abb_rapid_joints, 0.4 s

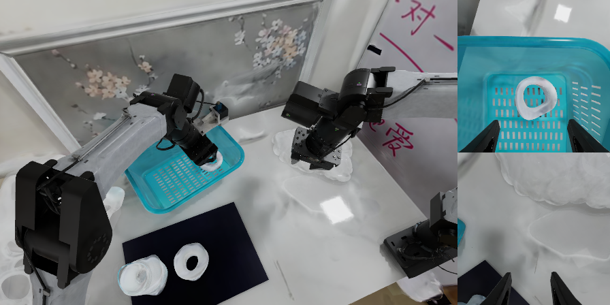R joints 45 96 77 -63 4 82, 245 -175 132, 16 6 -99, -59 -79 -14, 44. L joints -39 135 119 -53 12 31, 399 32 87, 14 -39 -91, -95 -30 -2, 72. Camera -12 114 655, 54 -20 -82, -35 -94 0
T_ROB_R: MoveAbsJ [45.2,96.0,77.4,-62.5,4.4,81.9], vmax, fine, tool0;
T_ROB_R: g_MoveTo 43.8;
T_ROB_L: MoveAbsJ [-39.3,134.5,118.7,-52.8,12.1,30.7], vmax, fine, tool0;
T_ROB_L: g_MoveTo 71.9;

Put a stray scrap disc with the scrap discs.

T_ROB_R: MoveAbsJ [48.8,102.2,82.7,-68.8,2.0,91.8], vmax, fine, tool0;
T_ROB_R: g_MoveTo 43.0;
T_ROB_L: MoveAbsJ [-37.8,123.8,109.3,-57.1,13.6,32.7], vmax, fine, tool0;
T_ROB_L: g_MoveTo 72.5;
